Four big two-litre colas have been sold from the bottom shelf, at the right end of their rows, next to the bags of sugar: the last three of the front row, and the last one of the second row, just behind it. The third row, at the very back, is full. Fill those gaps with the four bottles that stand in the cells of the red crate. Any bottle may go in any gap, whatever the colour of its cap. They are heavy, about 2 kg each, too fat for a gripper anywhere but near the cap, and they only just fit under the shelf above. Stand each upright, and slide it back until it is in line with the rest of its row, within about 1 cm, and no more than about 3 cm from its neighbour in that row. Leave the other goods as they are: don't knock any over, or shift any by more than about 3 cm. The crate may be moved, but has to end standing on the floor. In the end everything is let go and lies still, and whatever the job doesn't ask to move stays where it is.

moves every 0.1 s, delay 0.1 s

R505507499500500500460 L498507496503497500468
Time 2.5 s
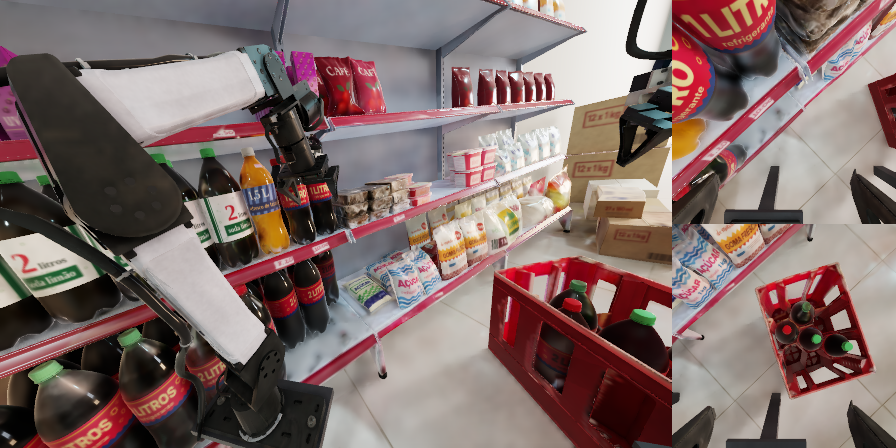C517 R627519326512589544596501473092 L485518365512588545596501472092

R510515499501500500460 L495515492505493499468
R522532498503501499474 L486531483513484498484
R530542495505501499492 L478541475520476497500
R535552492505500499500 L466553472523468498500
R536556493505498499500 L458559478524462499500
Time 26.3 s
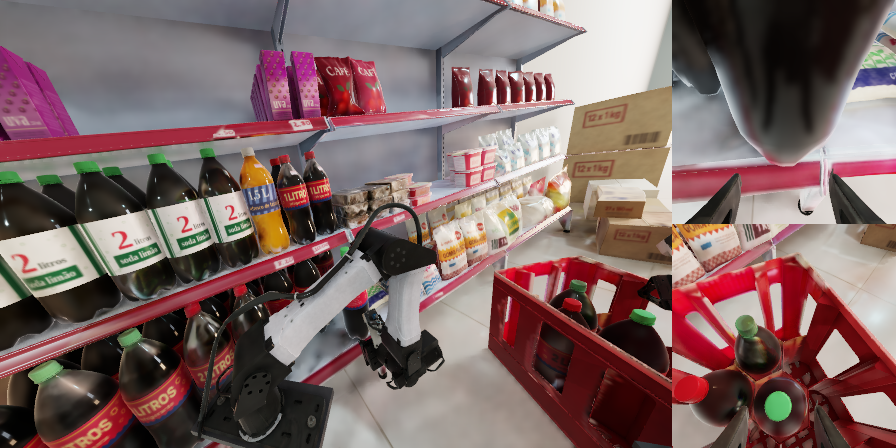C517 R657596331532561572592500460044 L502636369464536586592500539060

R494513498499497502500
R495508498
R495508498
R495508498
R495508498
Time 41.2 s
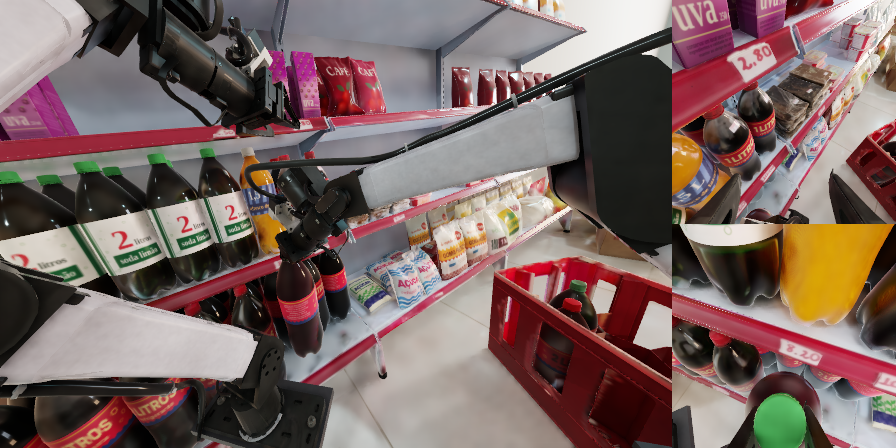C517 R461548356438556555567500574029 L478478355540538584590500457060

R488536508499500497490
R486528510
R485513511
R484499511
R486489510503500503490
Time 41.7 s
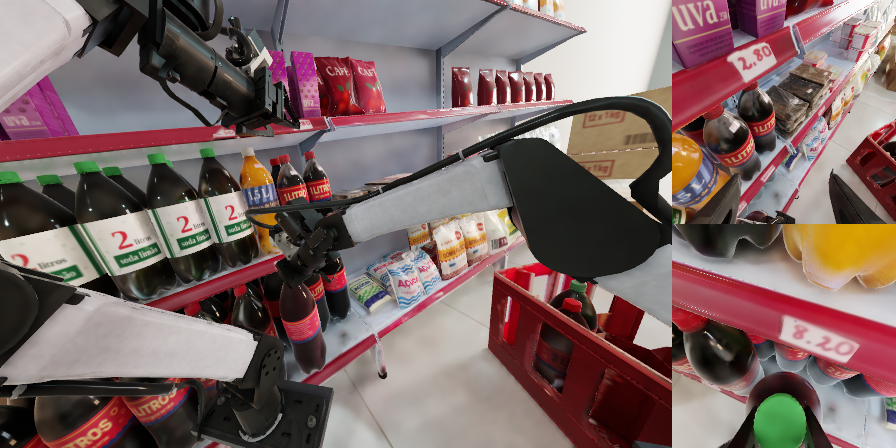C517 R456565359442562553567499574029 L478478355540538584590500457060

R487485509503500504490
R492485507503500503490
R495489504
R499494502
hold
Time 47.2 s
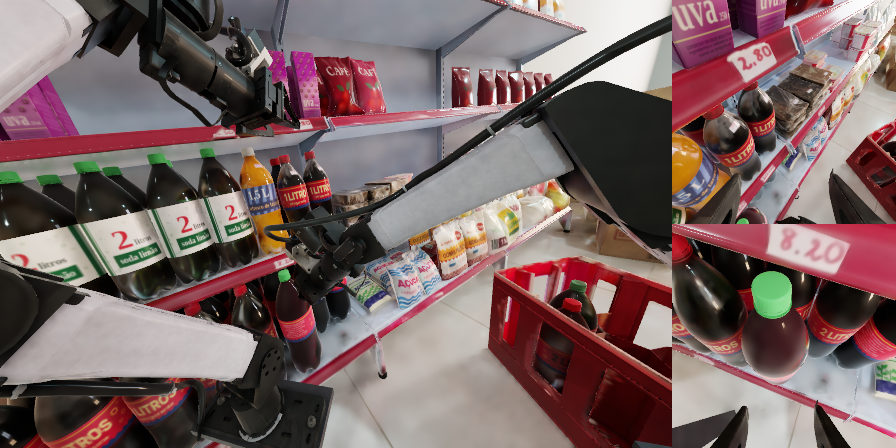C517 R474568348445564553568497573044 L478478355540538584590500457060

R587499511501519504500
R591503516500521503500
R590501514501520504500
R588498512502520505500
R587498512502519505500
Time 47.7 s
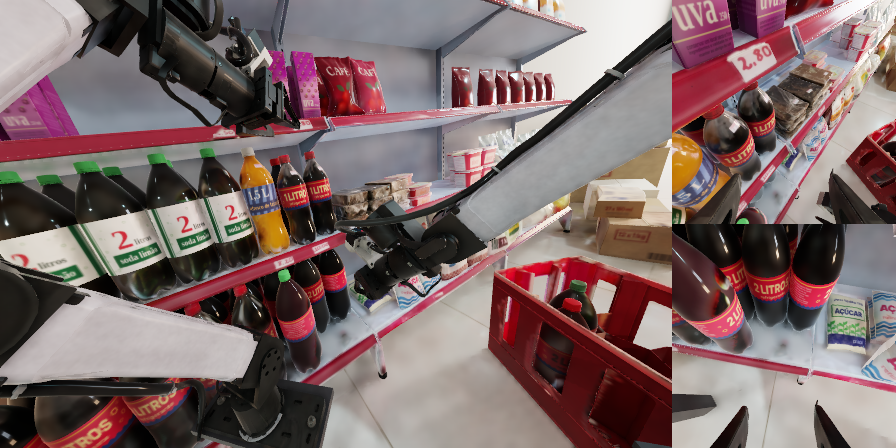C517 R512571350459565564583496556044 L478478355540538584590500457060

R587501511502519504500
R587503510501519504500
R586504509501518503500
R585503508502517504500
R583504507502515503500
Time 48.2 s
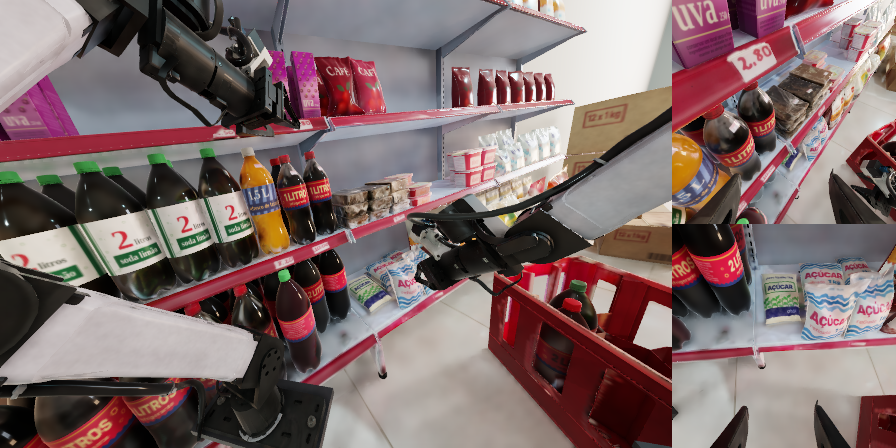C517 R550574353478564574595497531044 L478478355540538584590500457060

R582505506502514503500
R581506506502513502500
R580506506502512502500
R579506505502511502500
R578506505502510502500
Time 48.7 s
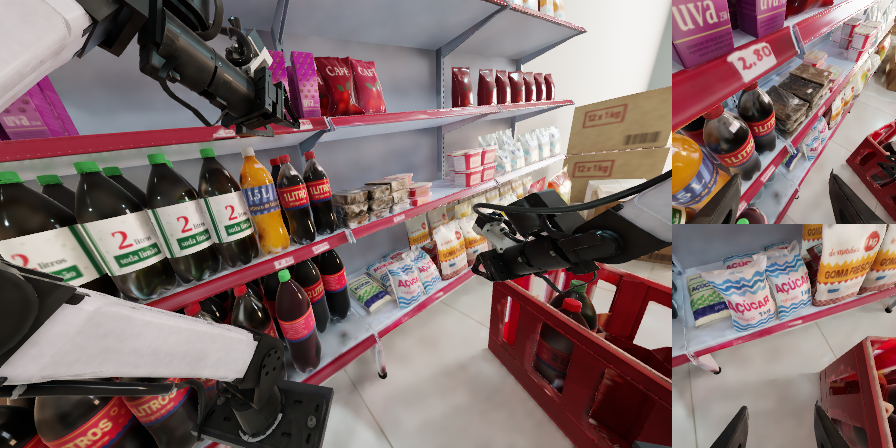C517 R585578355495564577600498508044 L478478355540538584590500457060

R577507505502510502500
R576511505501509501500
R576515505500509501500
R577510509502509501500
R580502515504510500500
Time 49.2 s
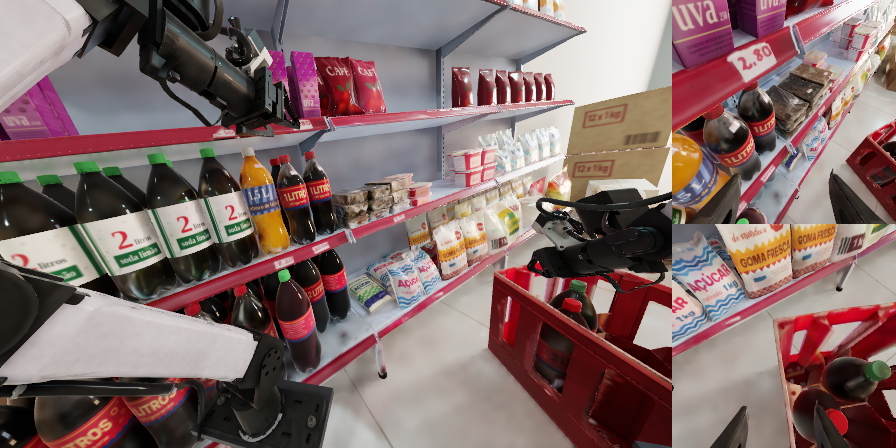C517 R625585354513566574598499483044 L478478355540538584590500457060

R578504516505511500500
R575508515504512500500
R556522512503508500500
R541532511504503500500
R521532508
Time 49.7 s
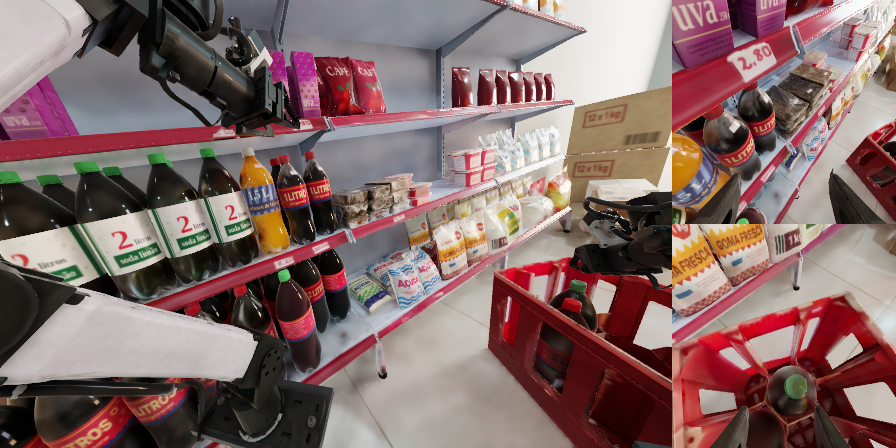C517 R653592357527563573594499466044 L478478355540538584590500457060

R510526505
R504509507503498500500
R504500508503498499500
R505497507503499499500
R505496507503499499500
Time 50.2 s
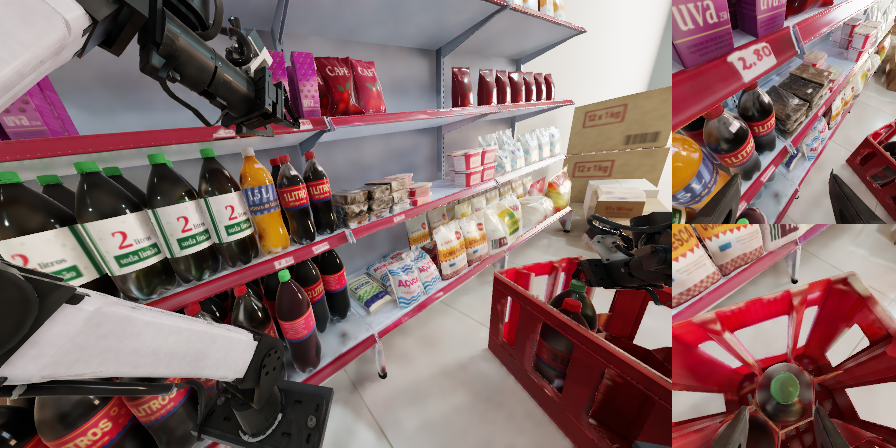C517 R654600357525565572595500467044 L478478355540538584590500457060

R505497507503499500500
R505497507503499500500
R504498505
R502499502
hold
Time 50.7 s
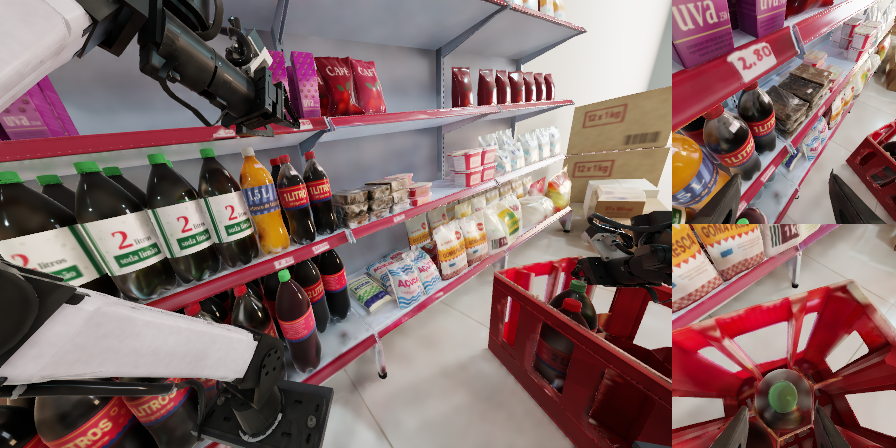C517 R655599358524563574595500468044 L478478355540538584590500457060

hold
hold
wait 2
R501505502
R501511503
R502522505
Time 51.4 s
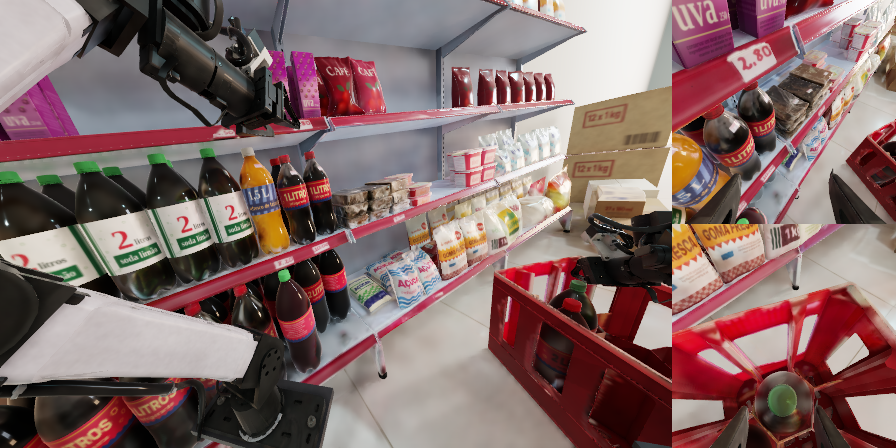C517 R656600359525562575595500468044 L478478355540538584590500457060

R501529506
R501530507
R500527506
R499518505
R498512504
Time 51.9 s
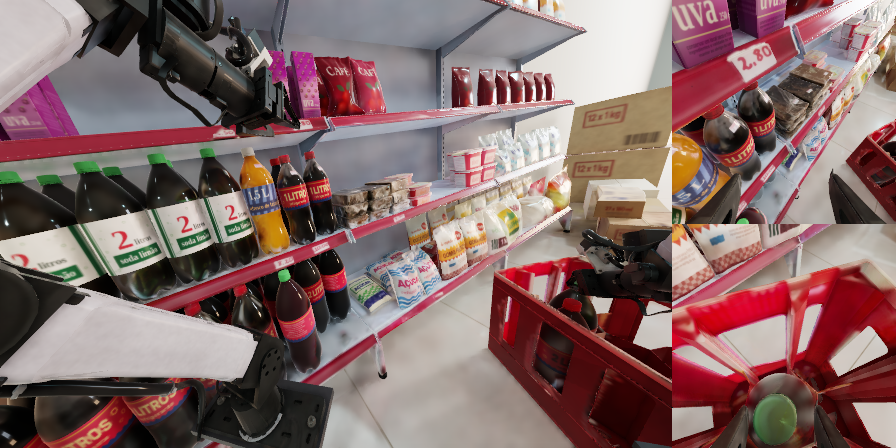C517 R657611361524562574595501468044 L478478355540538584590500457060

R498506502
R498503502
R498502501
R498501501
R497502500
R497502500
R497501500
R497502500
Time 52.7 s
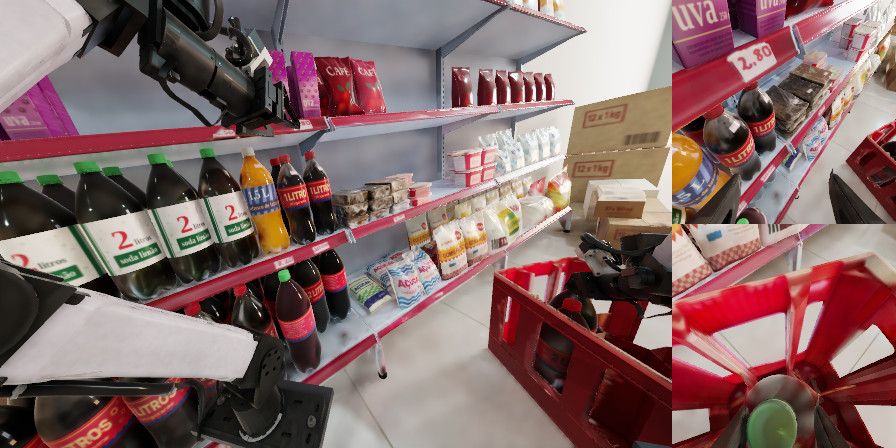C517 R657612362524562574595500469044 L478478355540538584590500457060

R498501500
hold
hold
hold
hold
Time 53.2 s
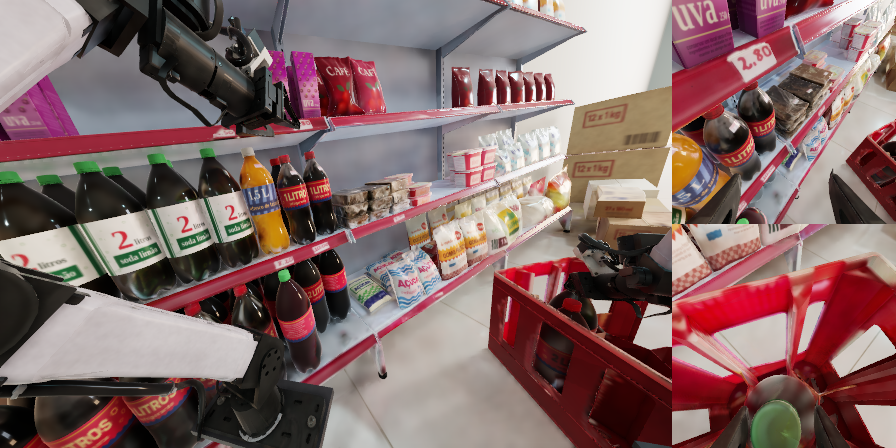C517 R657612362525562574595500468044 L478478355540538584590500457060

hold
R499501499500500500460
R499501499500500500460
R500501499500500500471
R500501498500500500472
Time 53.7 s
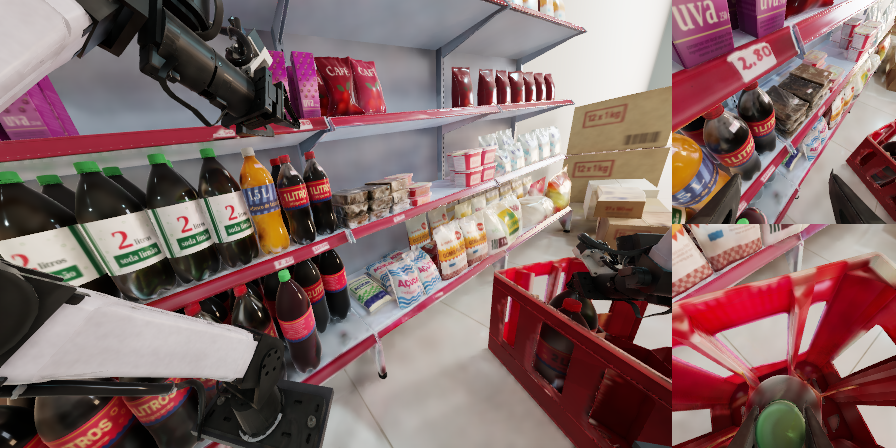C517 R657612363525562574595500468029 L478478355540538584590500457060

R500501498500501500472
R503488504502501499490
R506474509504500498490
R506474509505500498490
R506474509505500498490
R507475509505501498490
R507475509505501498490
R507475509505501498490
R507475509505501498490
R507475510505500498490
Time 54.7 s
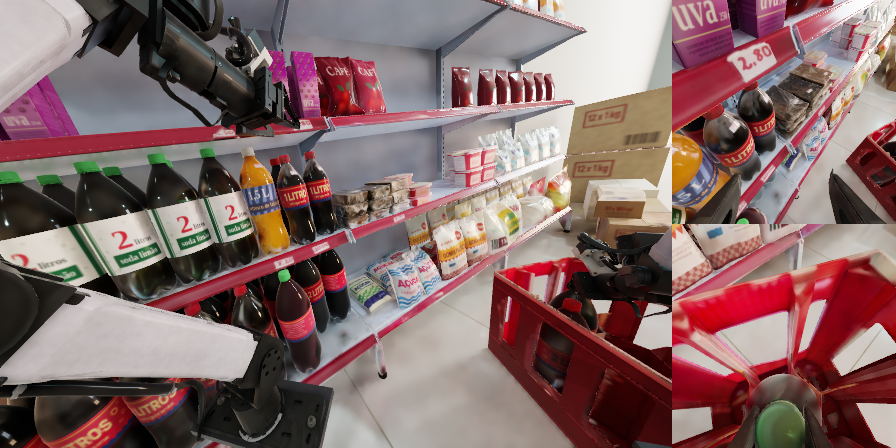C517 R656612362524564573595500468029 L478478355540538584590500457060

R506476511506500497490
R506476512507500497490
R506477512507500497490
R505477511507499497490
R505478512506498497490
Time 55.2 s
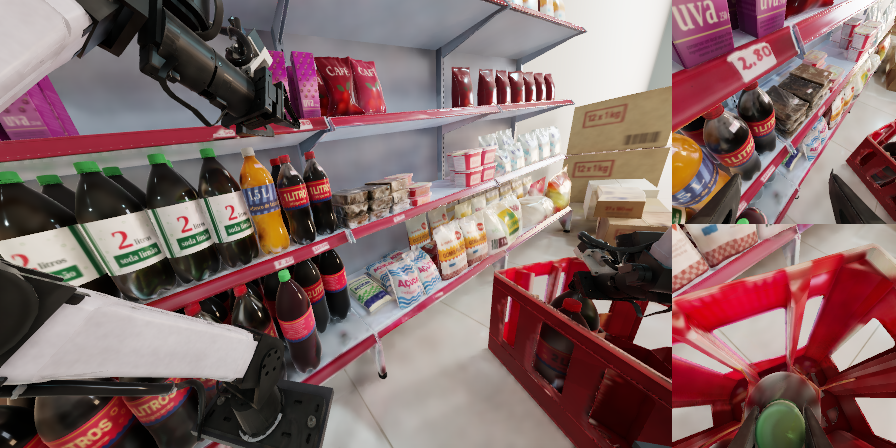C517 R657612361525565572594501466029 L478478355540538584590500457060

R504478511506498497490
R504479512506498497490
R504479512506498496490
R504479512506498496490
R504480511506498497490
R504481511506498497490
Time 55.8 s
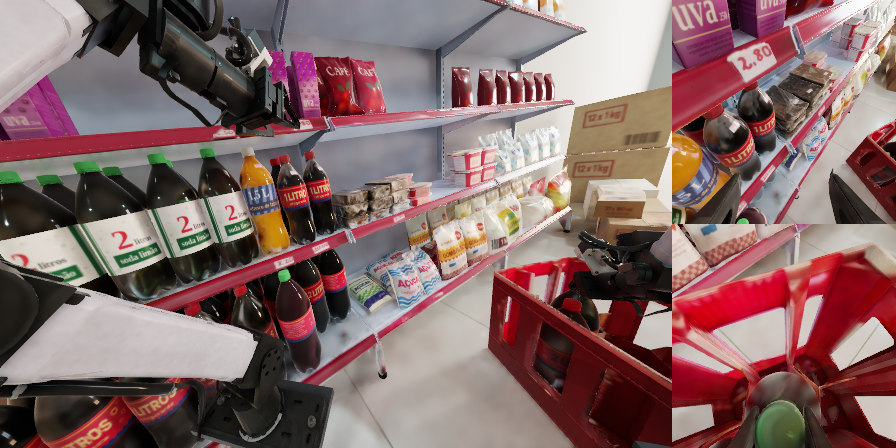C517 R657611362525565572594501466029 L478478355540538584590500457060

R503485509505498497490
R503490507504498498490
R503492506503499497490
R503492506503499497490
R503493505502499498490
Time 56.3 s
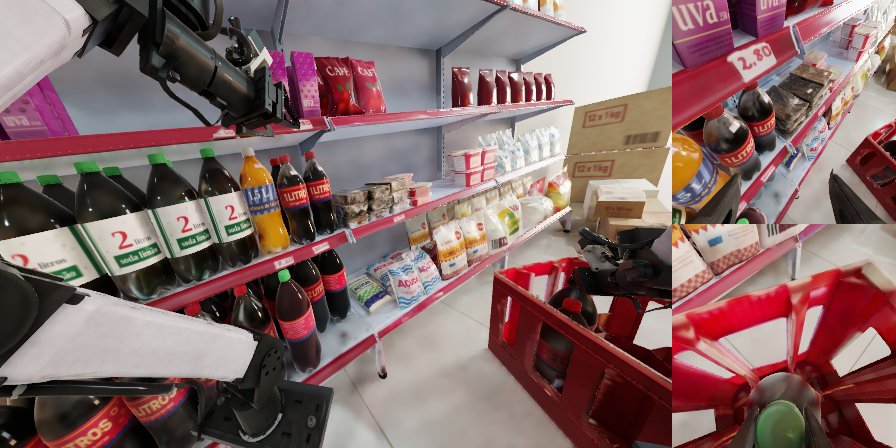C517 R657609363525562574594501467029 L478478355540538584590500457060

R503491504
R503488504502500498490
R503480504
R503475503
R503464503
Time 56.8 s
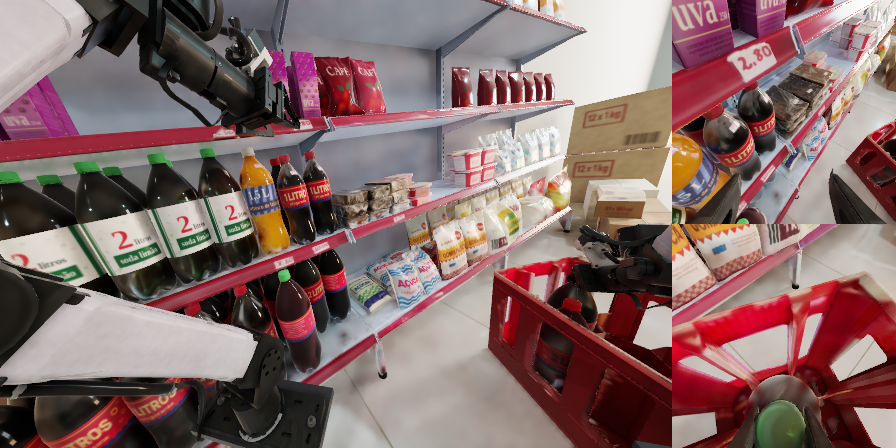C517 R657606363525562575595501468029 L478478355540538584590500457060

R503458502
R504448502
R504443502
R504435503
R505430505
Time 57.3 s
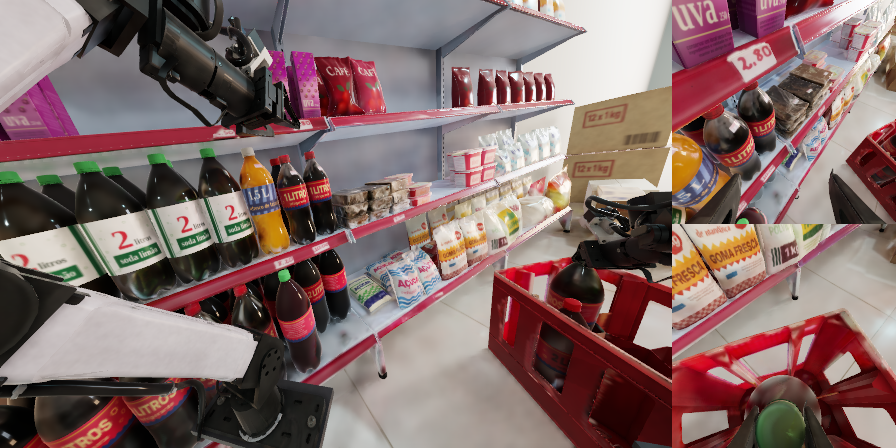C517 R656585362525561575595501468029 L478478355540538584590500457060

R507422508
R508413510504501498490
R508403511505500498490
R508396511505500498490
R507392512506500498490
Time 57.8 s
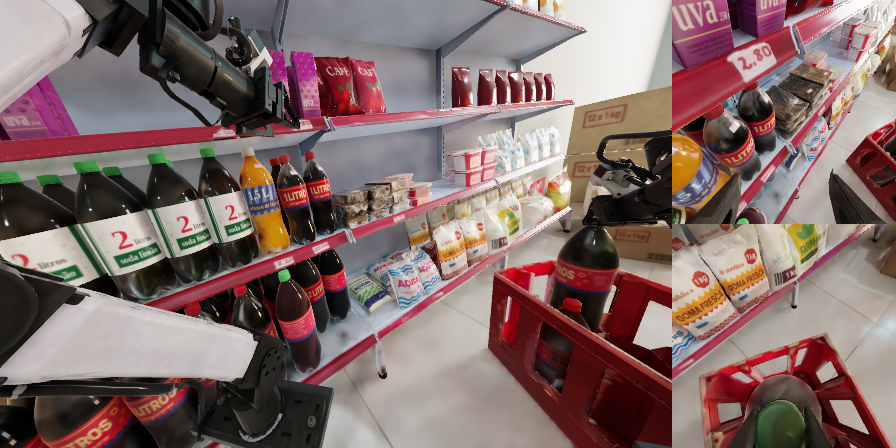C517 R656555361523564573595501469028 L478478355540538584590500457060

R507389511507501497490
R499397510507500496490
R490407509506498497490
R474426507504496498490
R459444506502493499490
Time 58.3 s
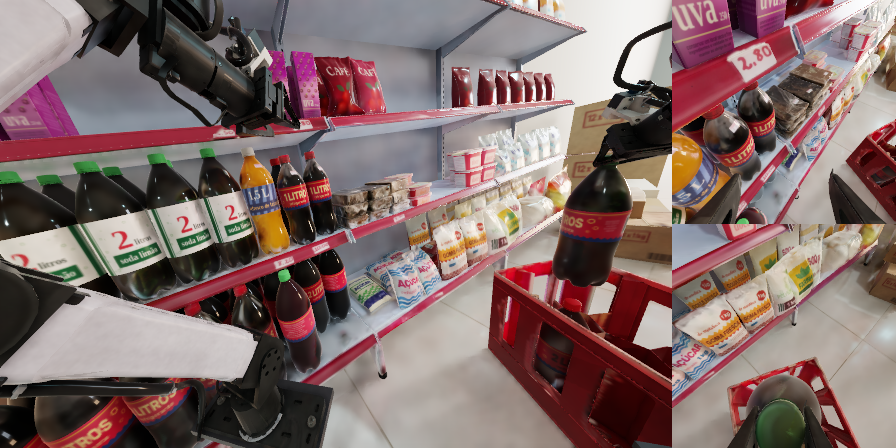C517 R653520362524560576596499471028 L478478355540538584590500457060

R441466506501490501490
R429481506500488502490
R420493505499487502490
R416503504499487502490
R418514501498489502490
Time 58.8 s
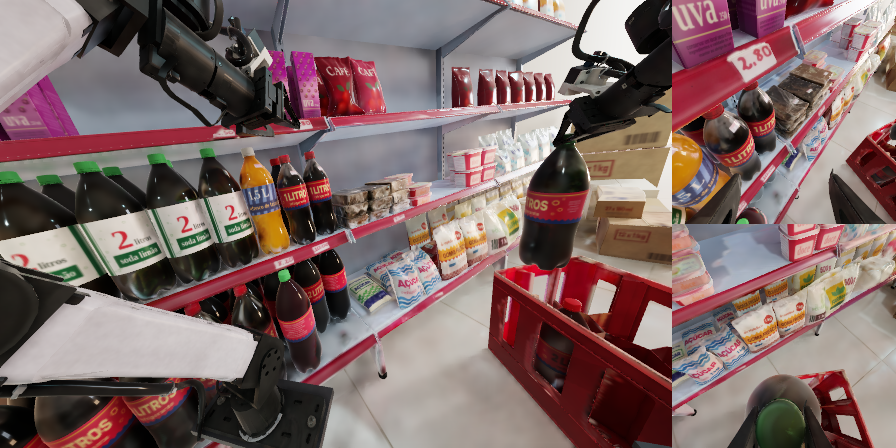C517 R621508364507557582600498493028 L478478355540538584590500457060

R424525502495491502490
R431533505493493501490
R438536507493496499490
R443536509494498497490
R447532509496499496490
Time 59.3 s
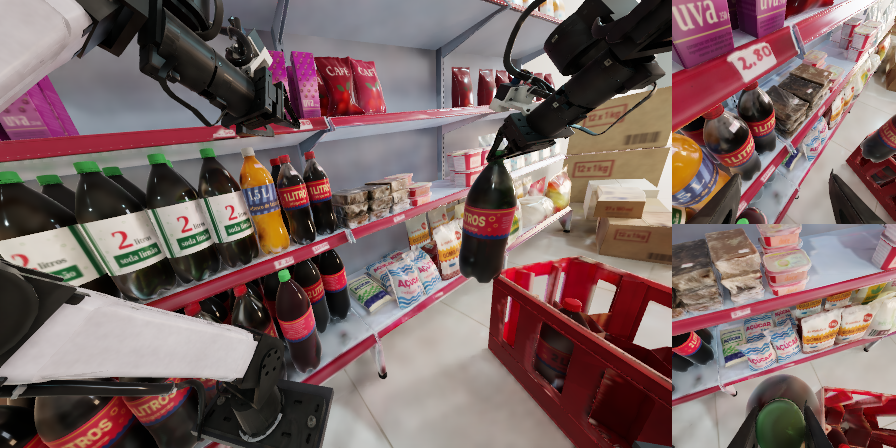C517 R586513362485557581599502517029 L478478355540538584590500457060

R449529510497500496490
R448529512498500496490
R446532514498500496490
R443538516496500495490
R440545519494499494490
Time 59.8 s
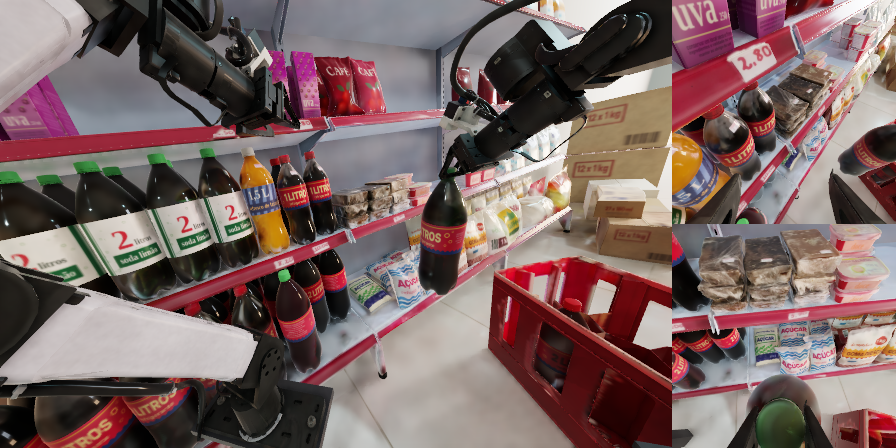C517 R555516360469552580593501536029 L478478355540538584590500457060

R439552521493499494490
R438552521494499493490
R438546520496499493490
R437539520498499494490
R436532521500499495490
